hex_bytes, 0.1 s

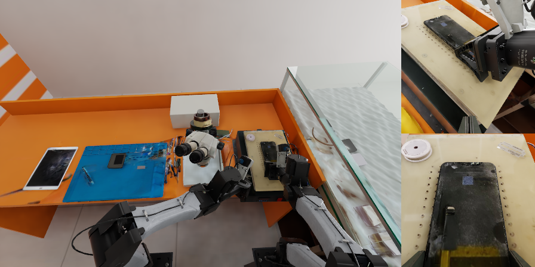R 303 710 401, 0 59 81, 100 0 0, 72. L 168 655 307, 73 45 51, 65 -24 -72, 3. Camera 841, -2 78 63, 100 2 0

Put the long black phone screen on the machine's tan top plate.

8217FA7E78008008000698047F68198107E680FFA6
